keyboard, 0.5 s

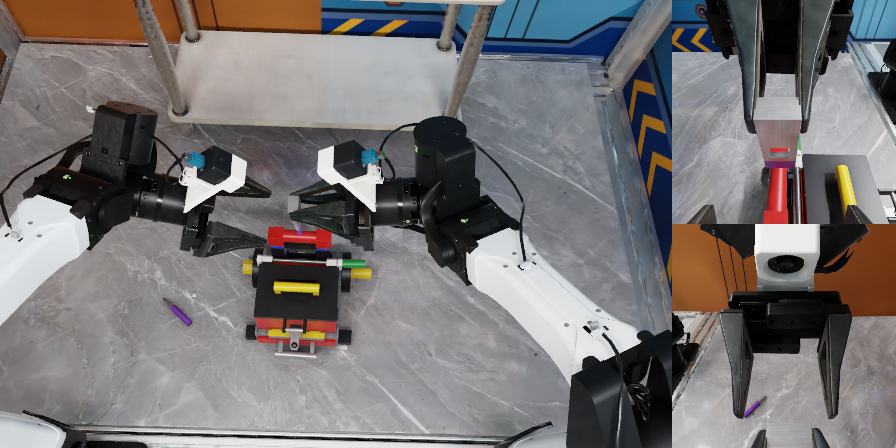R -29 642 333, -98 17 3, 3 0 100, 22. L -82 671 333, 94 34 -3, -3 0 -100, 66. Camera 890, 2 90 43, 100 -2 0

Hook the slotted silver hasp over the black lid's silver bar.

R> x12 L> d25 f8 s1 k1 x1
